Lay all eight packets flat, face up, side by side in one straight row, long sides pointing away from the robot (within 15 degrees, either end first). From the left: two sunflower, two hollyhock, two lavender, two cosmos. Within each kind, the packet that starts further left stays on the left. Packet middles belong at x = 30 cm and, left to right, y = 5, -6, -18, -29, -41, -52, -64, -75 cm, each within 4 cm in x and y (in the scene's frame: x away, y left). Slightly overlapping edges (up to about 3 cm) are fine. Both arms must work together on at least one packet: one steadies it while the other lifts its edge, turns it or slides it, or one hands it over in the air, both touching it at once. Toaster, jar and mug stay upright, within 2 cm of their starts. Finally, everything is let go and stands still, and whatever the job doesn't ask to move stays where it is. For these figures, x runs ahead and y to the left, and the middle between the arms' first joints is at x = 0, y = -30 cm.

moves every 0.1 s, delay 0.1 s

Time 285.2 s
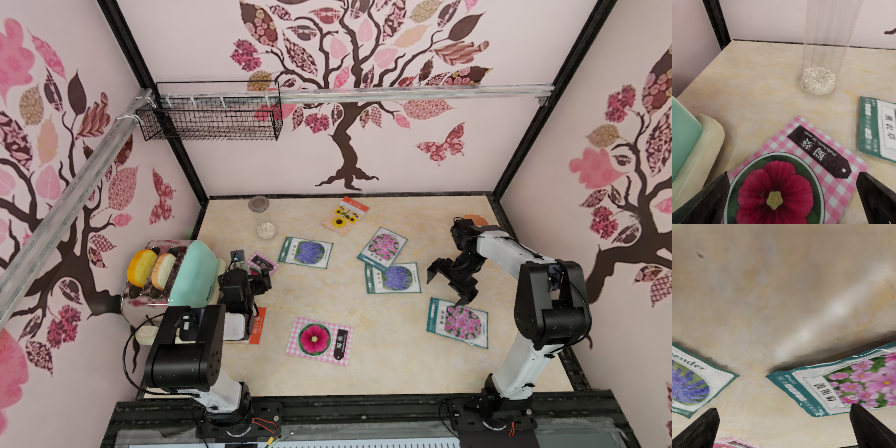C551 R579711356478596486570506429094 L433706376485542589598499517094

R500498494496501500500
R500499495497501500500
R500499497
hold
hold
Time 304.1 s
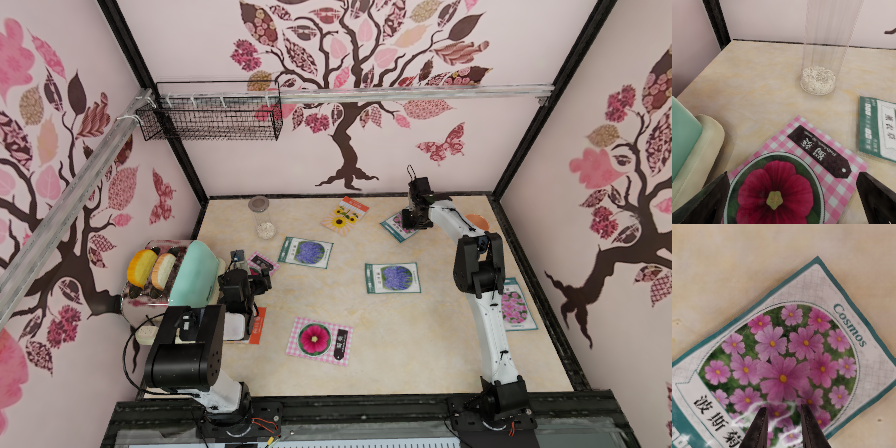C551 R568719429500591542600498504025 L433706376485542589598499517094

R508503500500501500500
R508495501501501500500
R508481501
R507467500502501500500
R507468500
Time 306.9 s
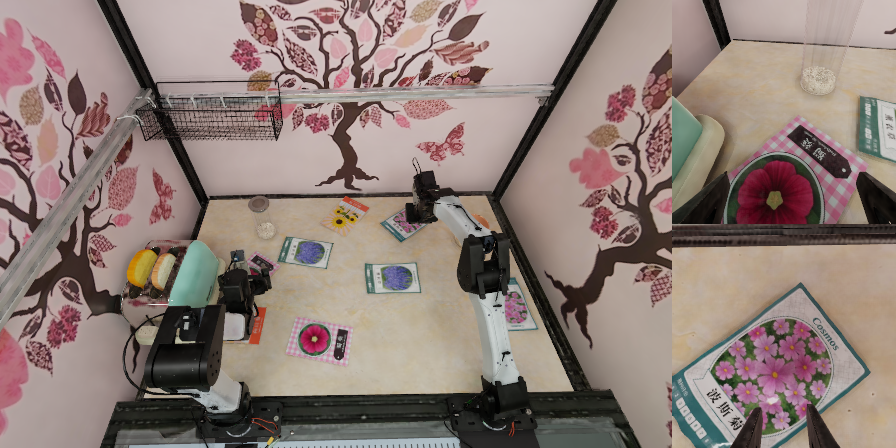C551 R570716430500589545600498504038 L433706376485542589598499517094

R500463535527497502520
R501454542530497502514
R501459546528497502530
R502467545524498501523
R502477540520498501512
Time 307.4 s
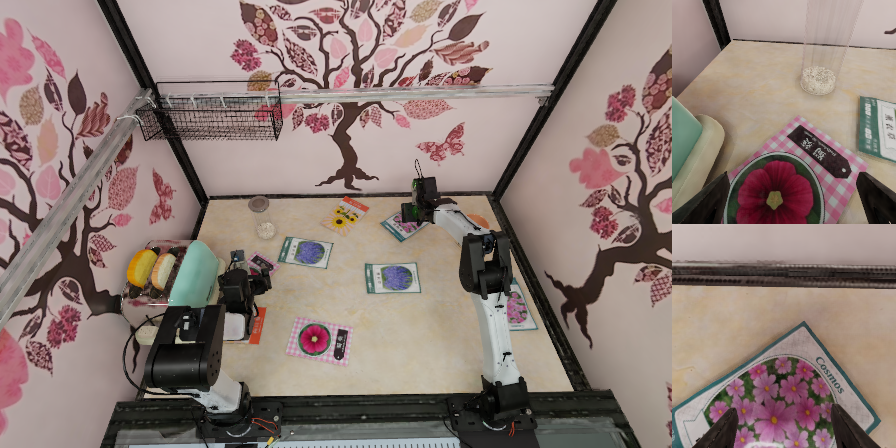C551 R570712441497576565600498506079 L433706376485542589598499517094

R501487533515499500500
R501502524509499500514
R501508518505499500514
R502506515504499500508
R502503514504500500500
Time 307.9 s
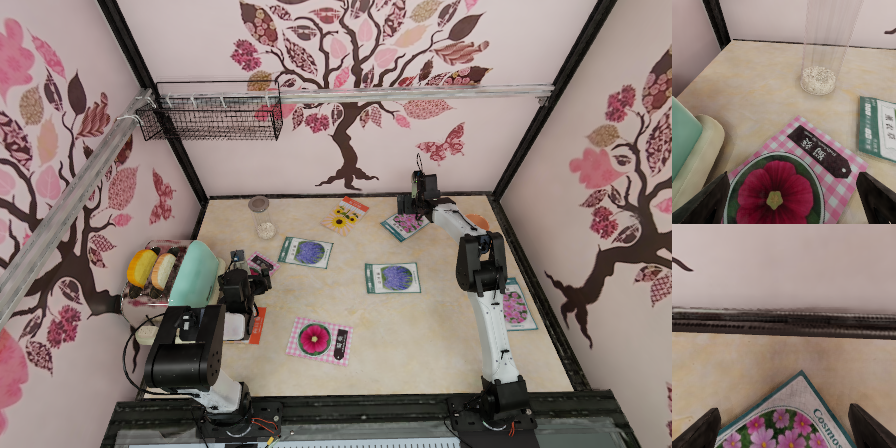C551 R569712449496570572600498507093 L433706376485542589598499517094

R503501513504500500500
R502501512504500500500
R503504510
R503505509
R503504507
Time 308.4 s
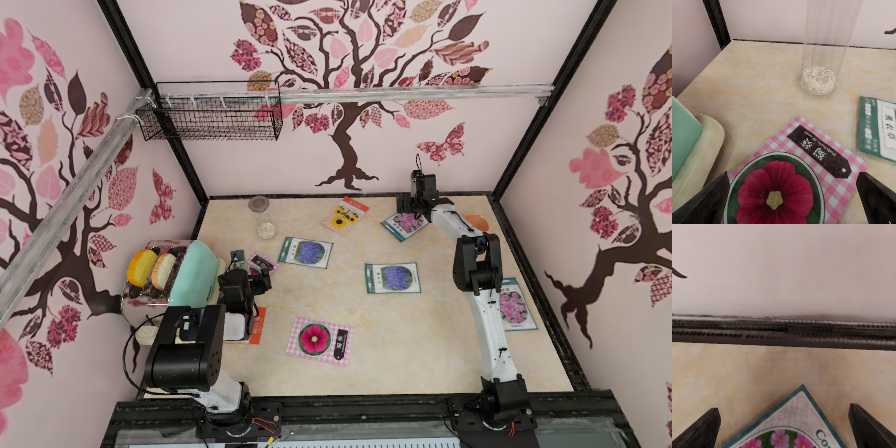C551 R569713452496568573600498507093 L433706376485542589598499517094

R503501505
R502500504
R502499504
R502499504
R502500503
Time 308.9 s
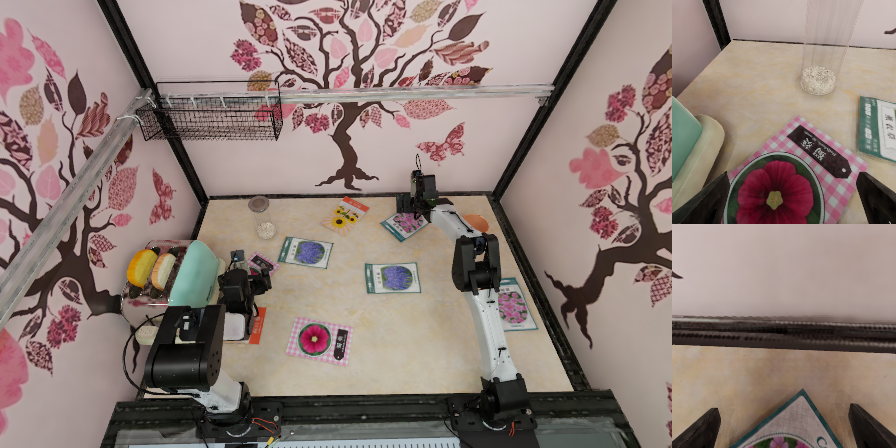C551 R569713453496568574600498507093 L433706376485542589598499517094

R502501503
R502500503
R501499502
R500498502
R499497502
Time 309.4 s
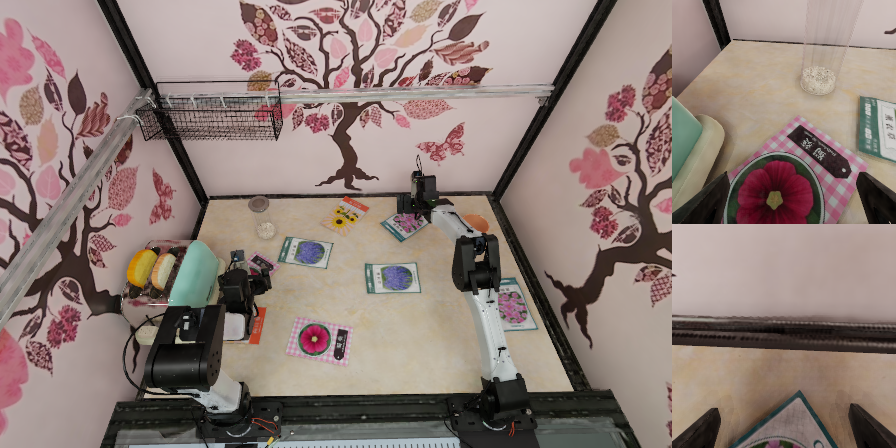C551 R570714453496567574600498507093 L433706376485542589598499517094

R499498501
hold
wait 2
R499510499 L511496500497501500495
R499521498498500500500 L521492500494503500495
R500528497497500499500 L532488500492504500491
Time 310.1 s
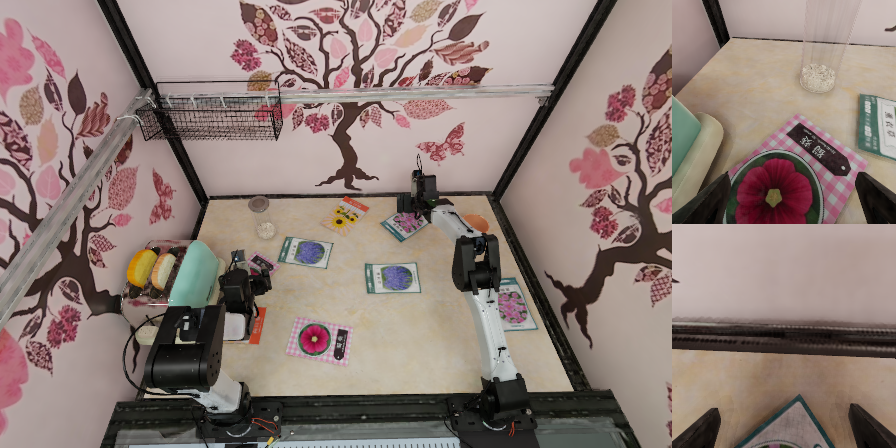C551 R570713454496565576600498507093 L436707375486546588599500515090

R500535494494500499500 L535484502491504499494
R500535493494500499500 L537491499488503499490
R500529493496500499500 L537498496485503499493
R500519495 L524503494487501500500
R500519491496500499500 L524503493487501500491
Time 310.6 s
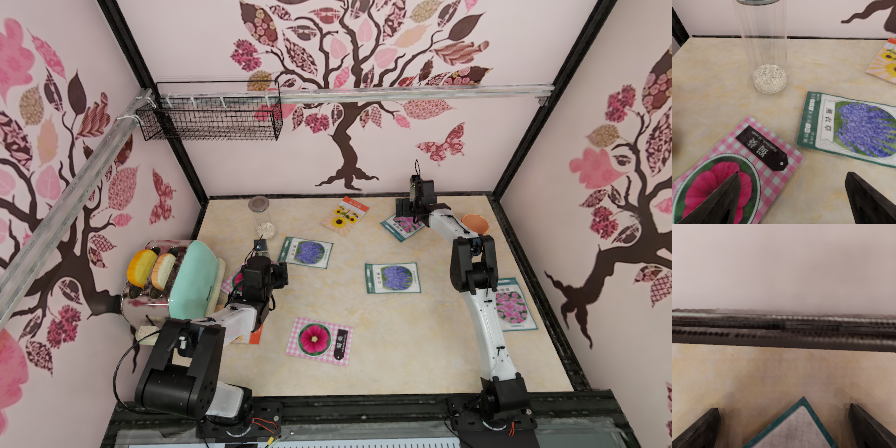C551 R570720455495566575600498508093 L454701377497554584600499504078

R501519487495500499500 L528502494488501500491
R501519485495500499500 L530498496489502500495
R501520480493500499500 L536497498489504500489
R500520475491500498500 L534503497487503500489
R500520471490500498500 L536507496486504500494
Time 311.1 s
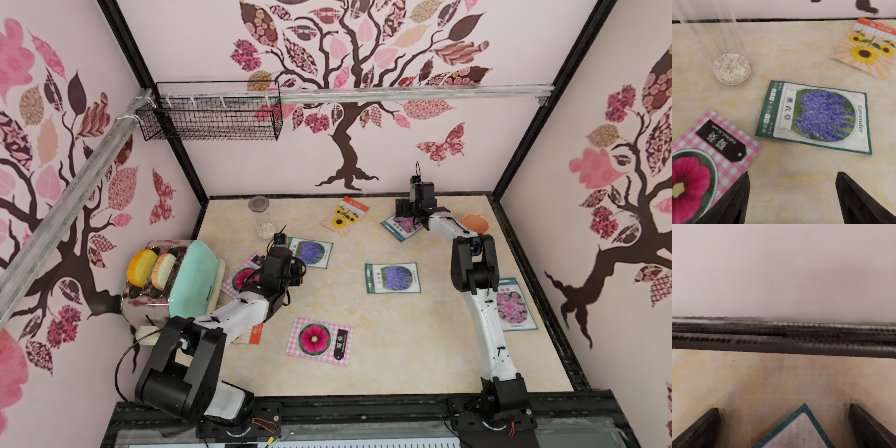C551 R570720455495562578600499508093 L468699377503563578600498498059

R500520469488498498500 L539509494485505500490
R500519469487495498500 L539508494485505500490
R498519469487493497500 L540507495485506500495
R496519470486489497500 L541507495486506499490
R494519471485485497500 L542509494486507498490
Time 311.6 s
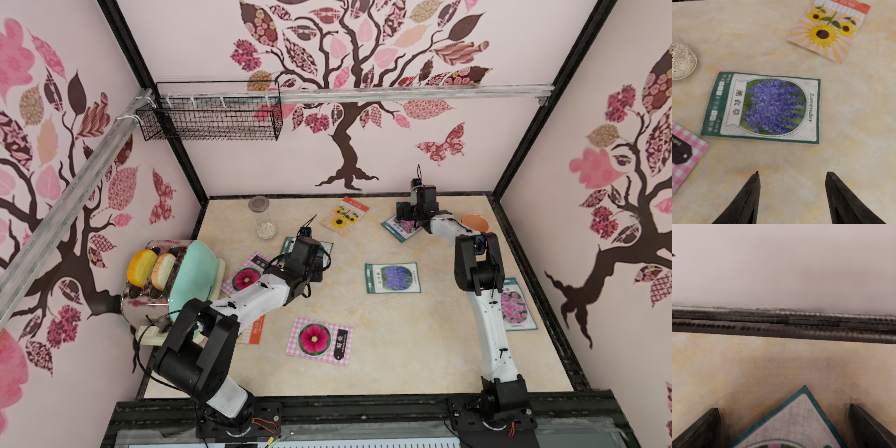C551 R569720451492563577599498511093 L486699377511573567599495489045

R493519472485482497500 L542510493485507498494
R491519470484480497500 L543510493485508498489
R491519468484480496500 L543509493486509498489
R490519468484480496500 L543509492486509497494
R492519467483481496500 L544511492486509497490
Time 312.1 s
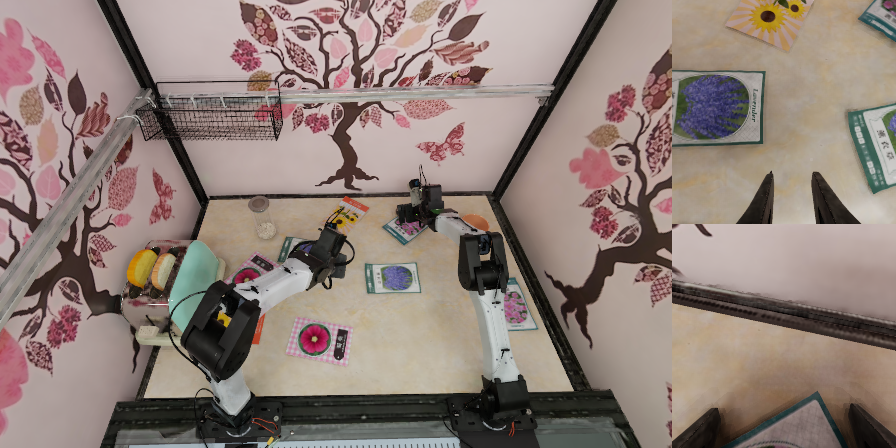C551 R568720449479566572595498530093 L504701377522580555597489478029

R492519466483482496500 L544512492486509497490
R493519466484483496500 L544512492487509497495
R493519467485483496500 L543515492487510497491
R494519467485484497500 L543516492487510497491
R494519467485484497500 L543518492487510497495
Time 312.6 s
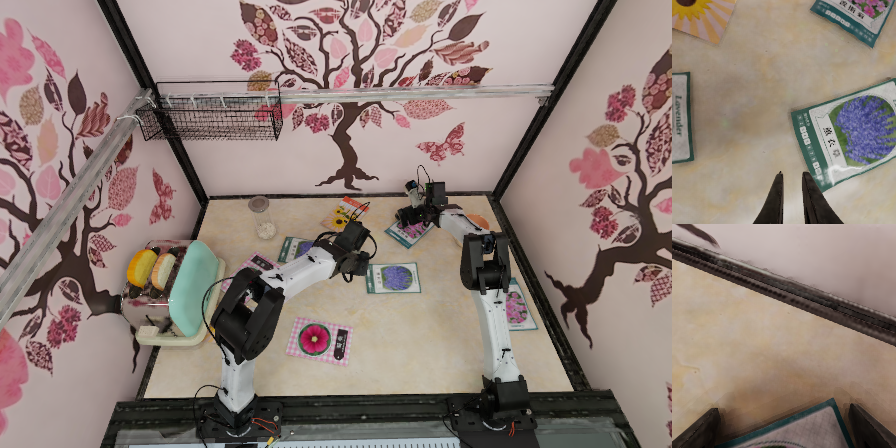C551 R566720444468572562588497548093 L522703377532585542593481468010

R495519468485485497500 L542522491488509496491
R497518468486486497500 L541526491488509496491
R498518470487487497500 L539528491489509496500
R499517468487486497500 L526521493491506498500
R499517465486484496500 L513513493494504499500
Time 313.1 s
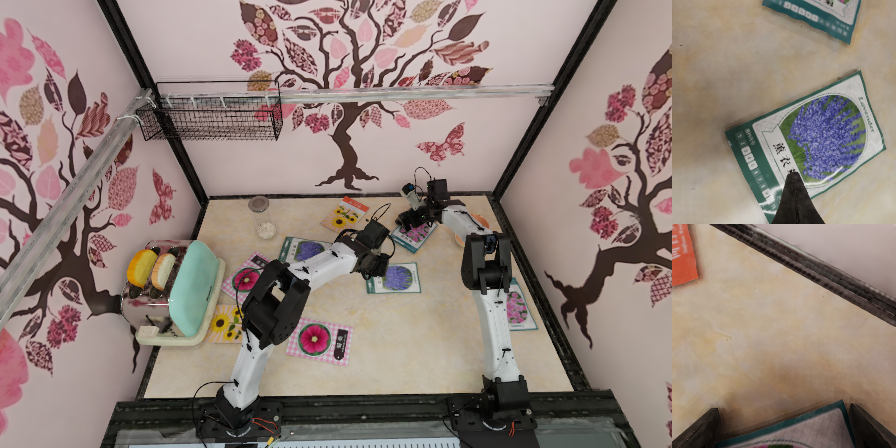C551 R565720439462577552579498561093 L538712376541586530588472461000

R501517461486483495500 L504505494496502500500
R502517459485482495500 L502502496497501500500
R505517450484481494500 L502502497
R509517442483480492500 L502502497
R513516435483481491500 L501503498
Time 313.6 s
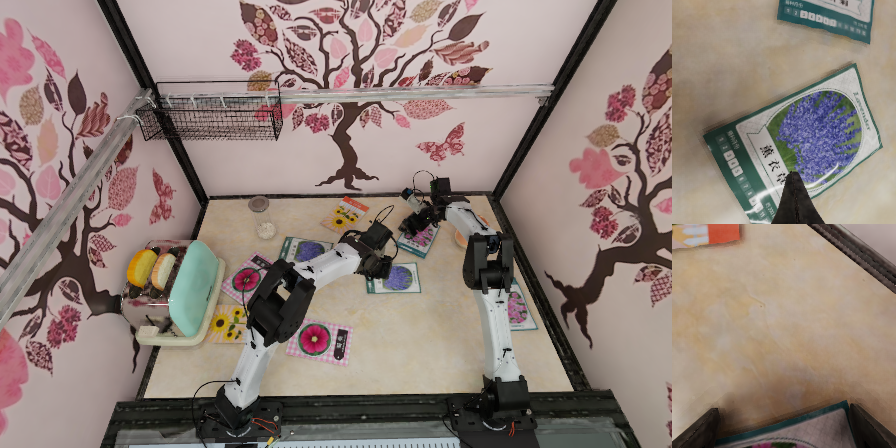C551 R565720432457581541565496576093 L539712375542587527587471460000

R517516427482482488500 L500505498
R520516425482484488500 L500506498
R521515427484486488500 L500505499
R522515428484489488500
R523514428485491489500
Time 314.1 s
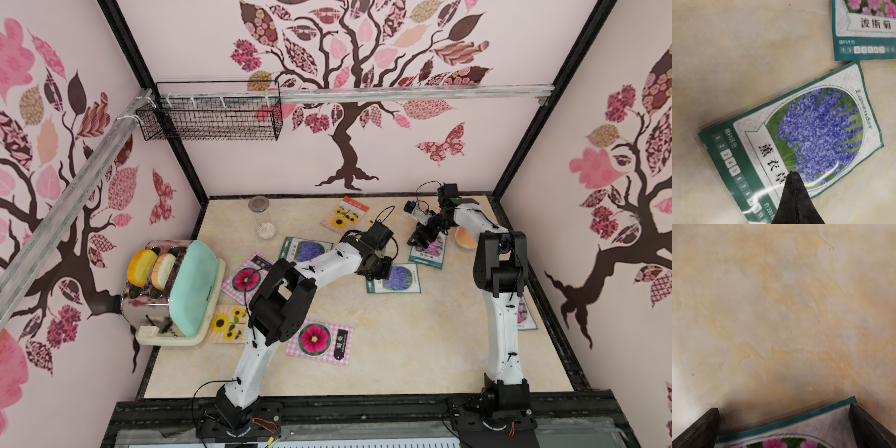C551 R570720415458586528550496587093 L539713375541588525587471461000

R524514430486493489500 L501498500
R524514430486494490500 L501498501
R525513432487495491500 L501498500
R524513433488496492500 L500498501
R525513432488498492500
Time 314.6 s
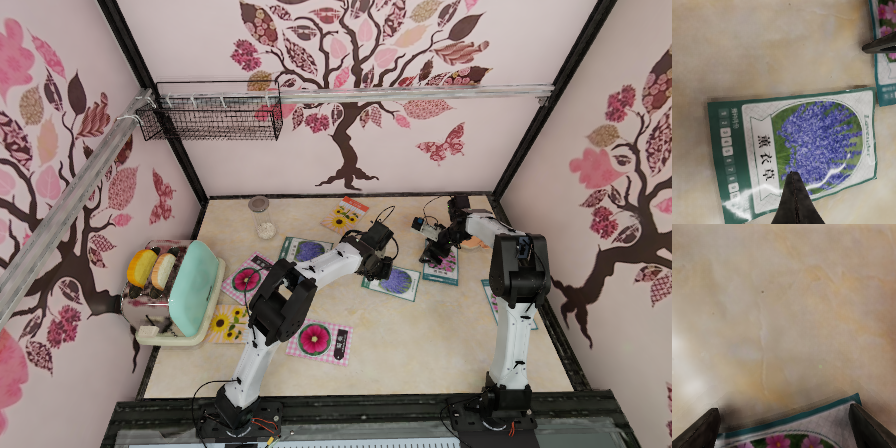C551 R577720398462590523543496590093 L539713375541588525587471461000

R524512432488499493500
R524512433488500493500
R524512433488500494500
R525512434488501494500
R525512434488502495500
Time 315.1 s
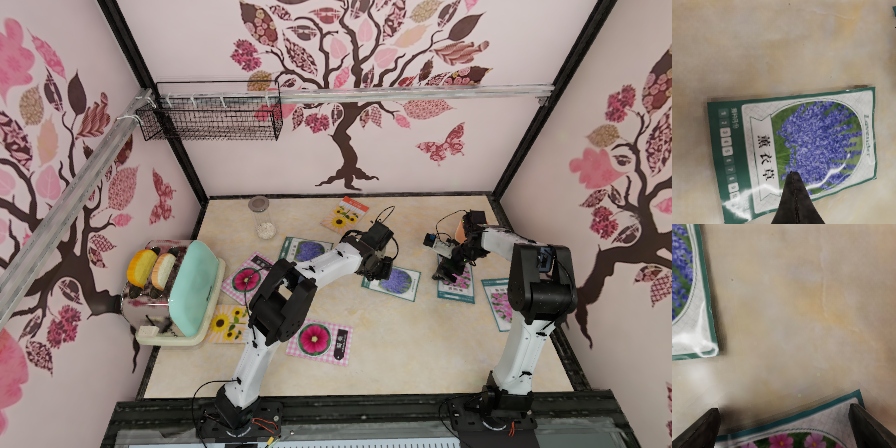C551 R585720382465591522544495590093 L539713375541588525587471461000

R523511439488502495500
R519511443488502496500
R514511452489501497500
R509511458489501497500
R503507468490501497500
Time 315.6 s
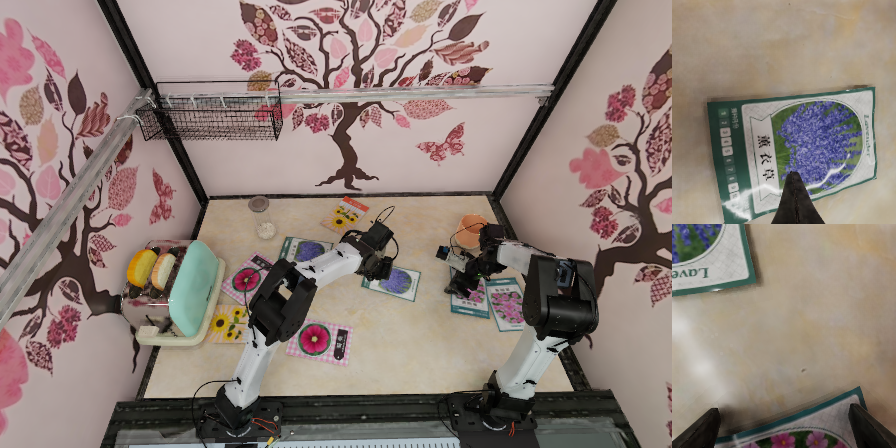C551 R592720372467591523547495588093 L539713375541588525587471461000

R498504474491500497500
R495497480493501497500
R495490483496502497500
R496489484496502498500
R496485484496502499500
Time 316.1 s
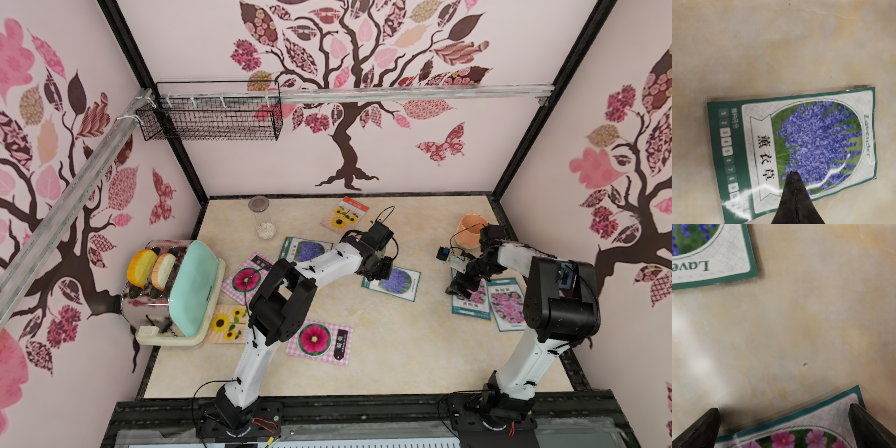C551 R592719372470592524547492588093 L539713375541588525587471461000

R496483484496502500500
R496482484496502501500
R495480486496502501500
R495481488497501501500
R495481488497501501500
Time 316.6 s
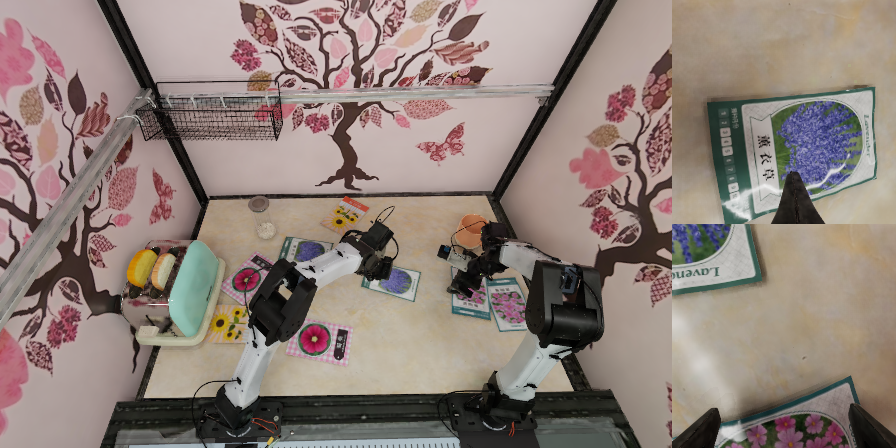C551 R592715372470592525548492588093 L539713375541588525587471461000

R495482487496501501500
R494482486496501501500
R494485486496501501500
R494488485496501501500
R495490486496501501500
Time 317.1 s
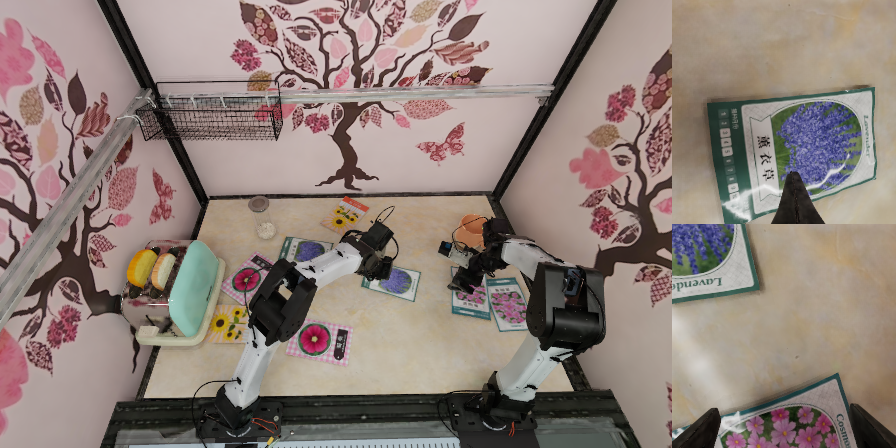C551 R592712372470592525548491588093 L539713375541588525587471461000

R495491486496501501500
R495491487497501501500
R495491487497501501500
R496492489497501501500
R497497490497501501500
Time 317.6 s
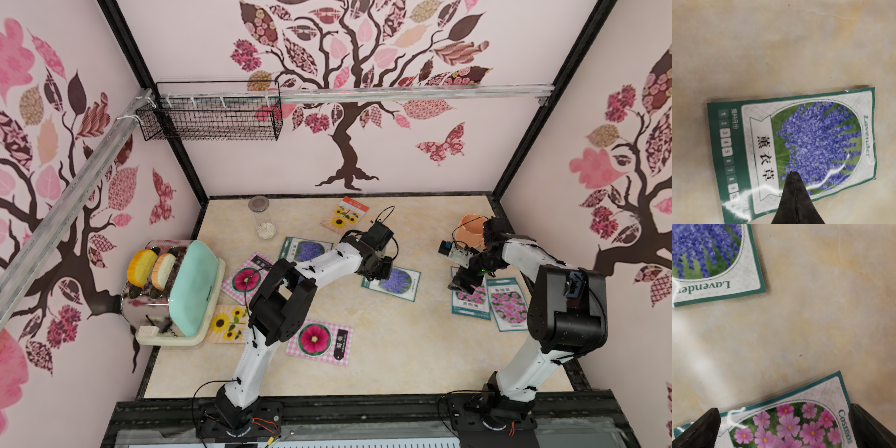C551 R591710371470592525548492587093 L539713375541588525587471461000

R498502492497501501500
R499503495
R499503497
R499502498
R500502499
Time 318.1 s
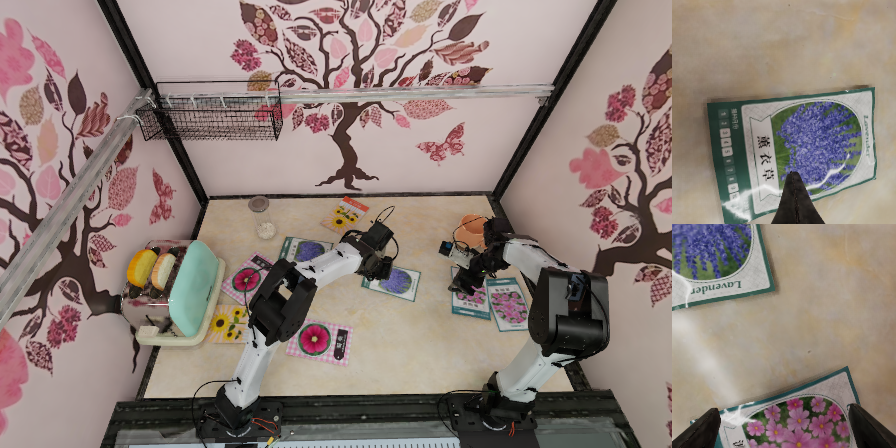C551 R591710369470593523549495587093 L539713375541588525587471461000

hold
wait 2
R504492505501507499500
R508484509503515498500
R511480514505522497500
R514479517506525497500
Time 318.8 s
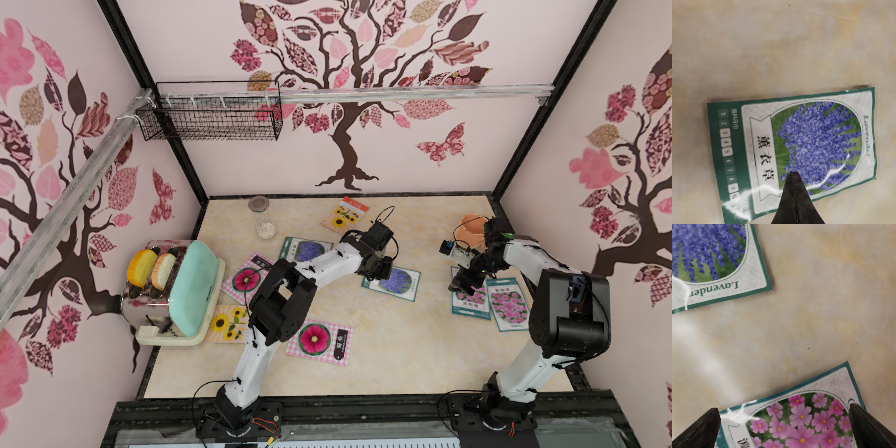C551 R592707370473593526557494582093 L539713375541588525587471461000

R515484519507527497495
R516490519506528498495
R516494519507528499494
R516493521509528499500
R517493523511528500500
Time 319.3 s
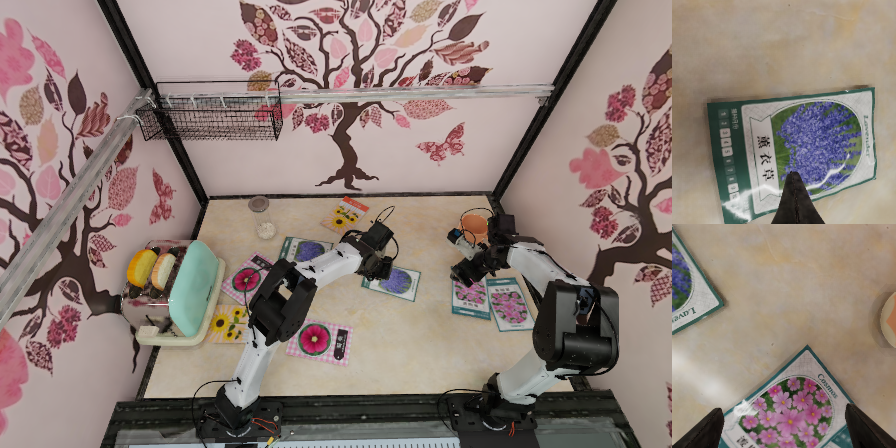C551 R596704374485591538579489560086 L539713375541588525587471461000

R517492525513528501500
R518493526514528501500
R518494527515528502500
R518495528516528503494
R518495528518527503494
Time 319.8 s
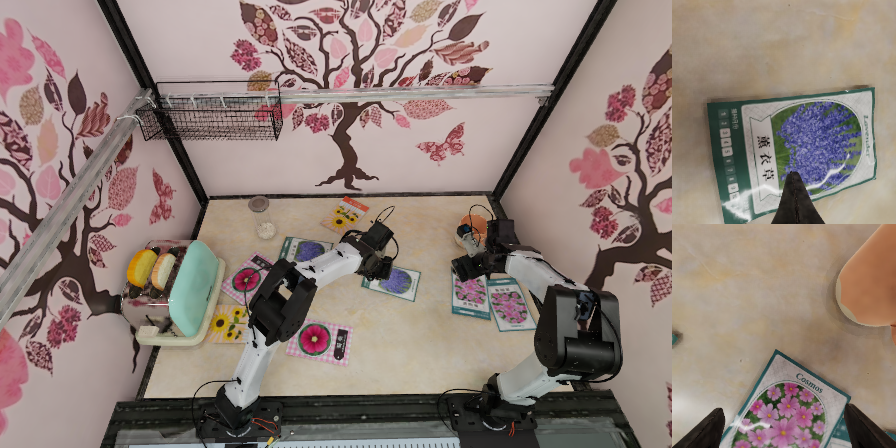C551 R600705378496587549594487531084 L539713375541588525587471461000

R518496529519527504494
R518496530520526504500
R518497531521525504500
R518499530520523504500
R516501527517519504500
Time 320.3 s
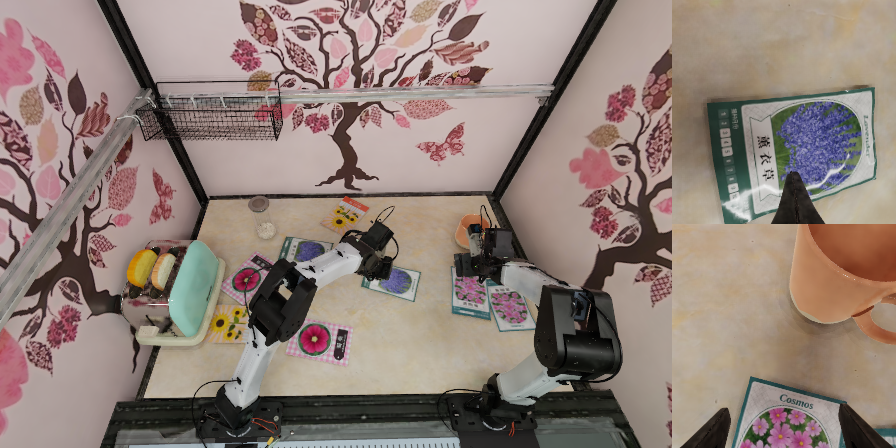C551 R604708383507578562600490501078 L539713375541588525587471461000

R514503524514516503500
R512501521513513502500
R511502518512511501500
R510503517511509501500
R509504516510509501500
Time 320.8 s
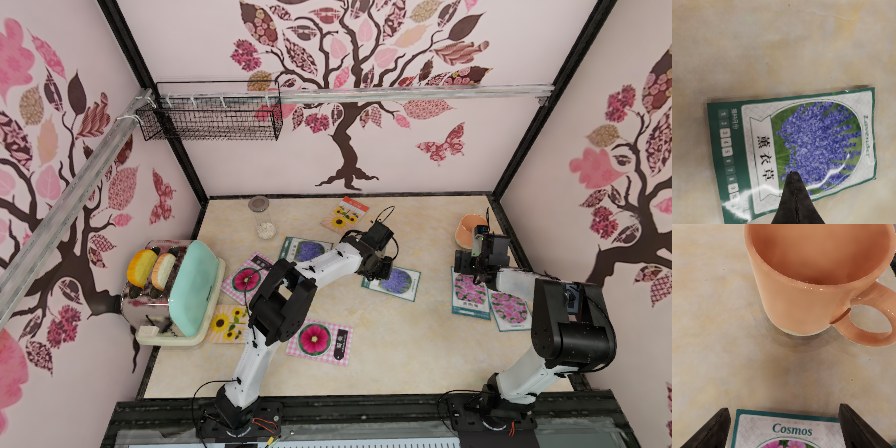C551 R607711387512573568599496487078 L539713375541588525587471461000

R509503515509509501500
R508500514508507500500
R507498512507505499500
R506498510506504498500
R506499509504503498500
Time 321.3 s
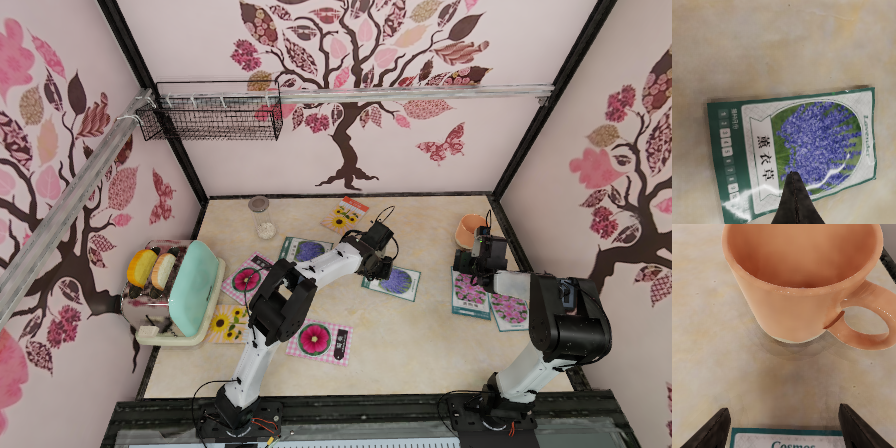C551 R608712389514569571598499481078 L539713375541588525587471461000

R506500508503503498500
R506500508503503498500
R505499507503502498500
R503496506503501499500
R502495505
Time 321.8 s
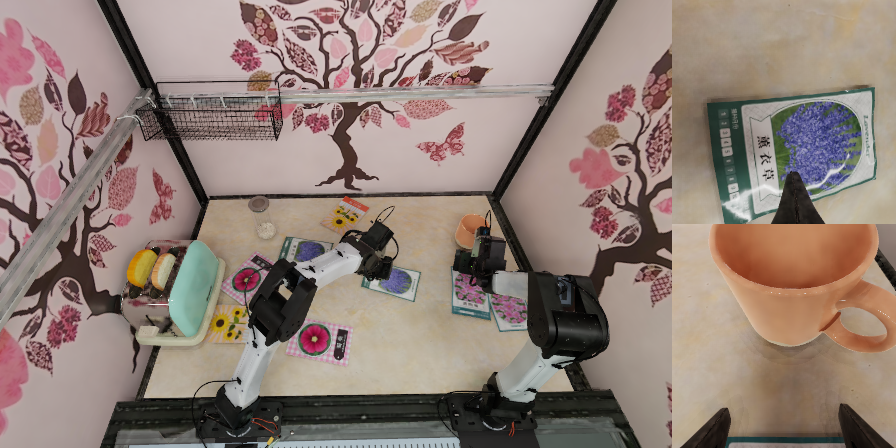C551 R609713390517568571598498479078 L539713375541588525587471461000

R501497503
R501498502
hold
hold
hold
hold
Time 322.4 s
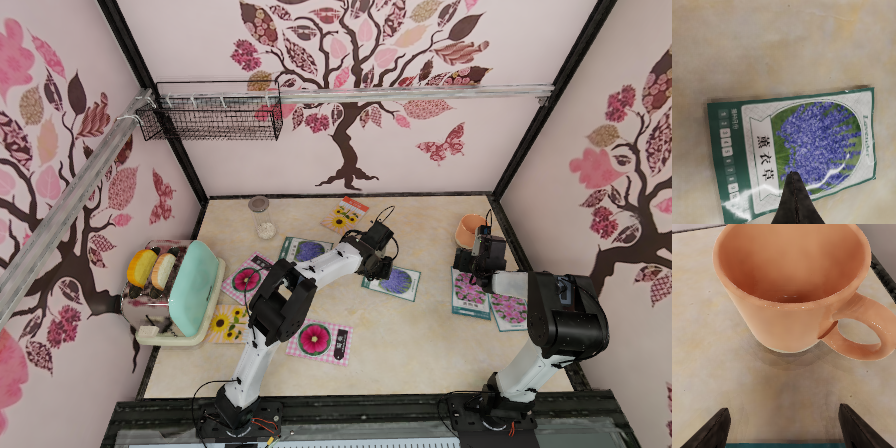C551 R609712391517567572598498479078 L539713375541588526587471461000

hold
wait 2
R499501499
R500513499499500500500
R501524498498501500500
R501528496496501500500
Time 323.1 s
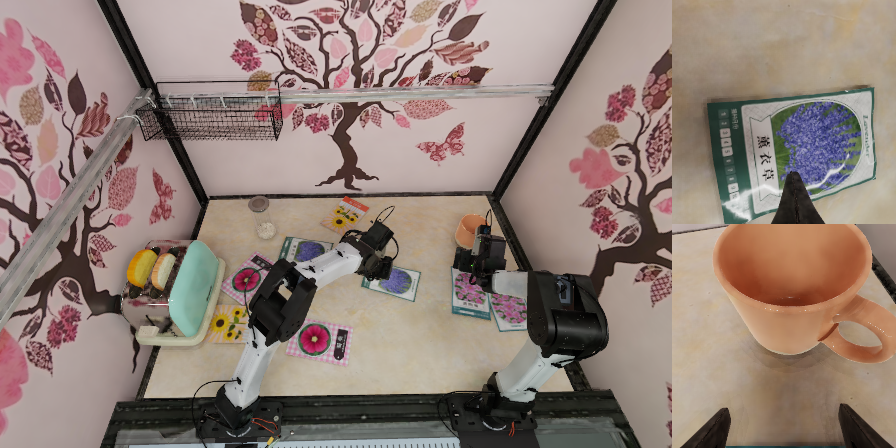C551 R609714391517568572598498479078 L539713375541588526587471461000

R500526494496501501500
R501518494
R501515495
R499512490
R498511483498501500500
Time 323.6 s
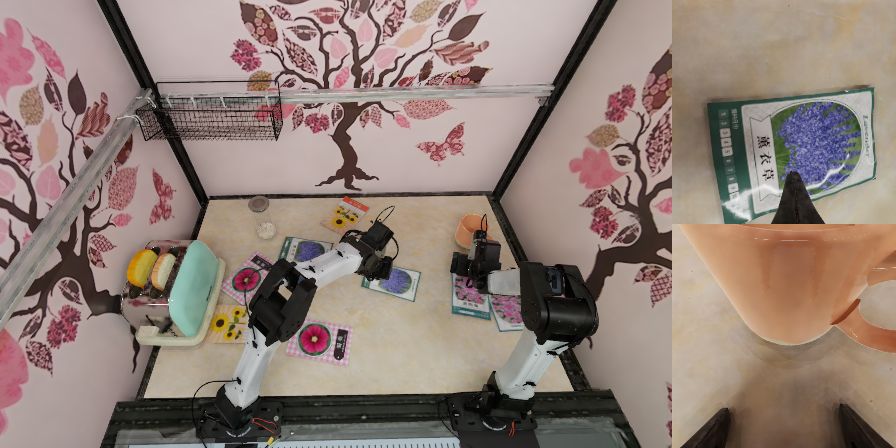C551 R609720391517569571598498479078 L539713375541588526587471461000

R497511475496501500500
R497511470494501500500
R498511470490501500500
R498512474488501501500
R498512478486501501500
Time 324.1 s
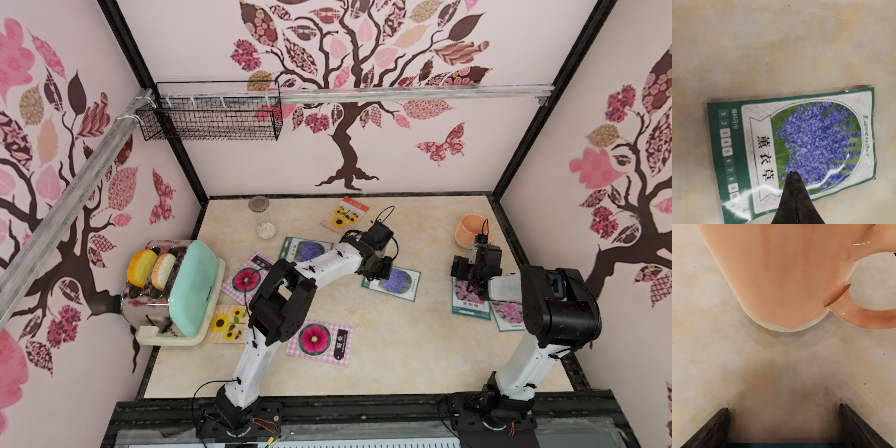C551 R609720388517569571598498478078 L539713375541588525587471461000

R498512479485501502500
R497512478483500502500
R497512477483500502500
R495512476482498502500
R494512475482497502500
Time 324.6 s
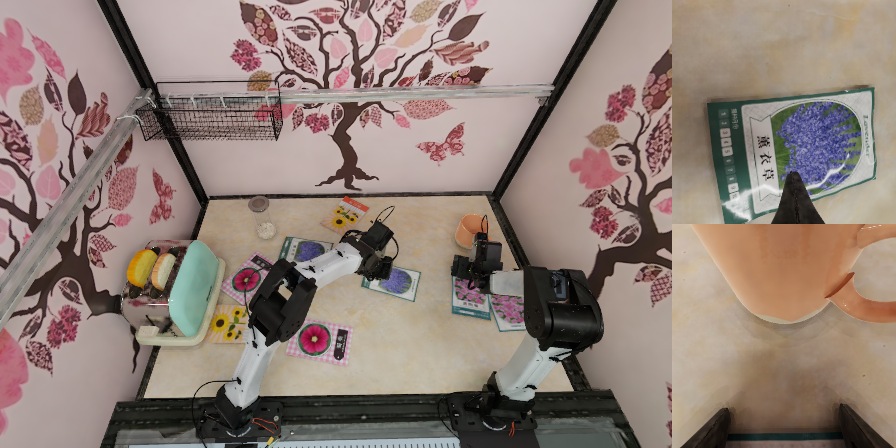C551 R609720387516576563598498478078 L539713375541588525587471461000

R492512473482496503500
R491512472482494503500
R486512466483488502500
R481511462486483502500
R482511463490483501500
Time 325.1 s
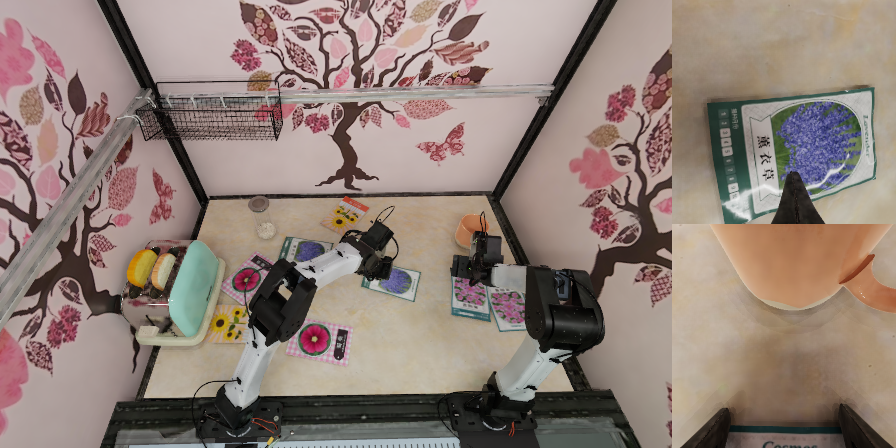C551 R607720384511583555599497485078 L539713375541588525587471461000

R485511466494485501500
R489511473495489500500
R492510478496492500500
R494507485496495500500
R495504490496496500500
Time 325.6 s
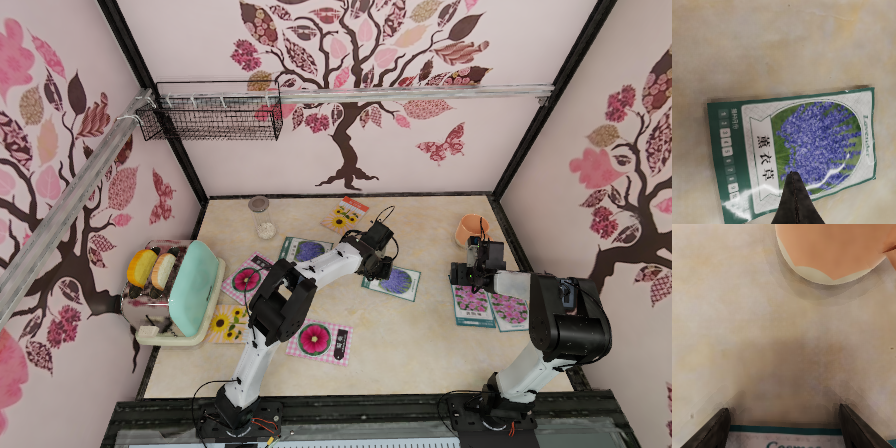C551 R604720380505582557600497495078 L539713375541588525587471461000

R495496495498496500500
R496488501501497500500
R497475502502497500500
R498462504504498500500
R498465503504498500500
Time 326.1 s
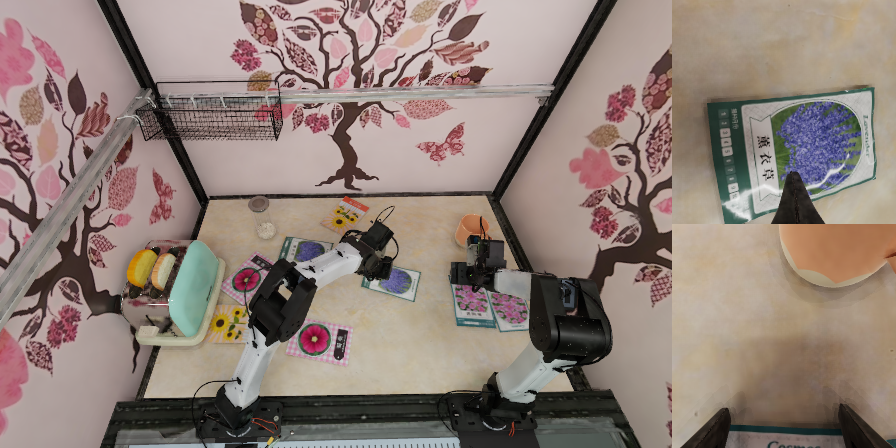C551 R604717381504582557600497496078 L539713375541588525587471461000

R498476500503498500500
R497492495
R497499492498498500500
R497498494
R498497495
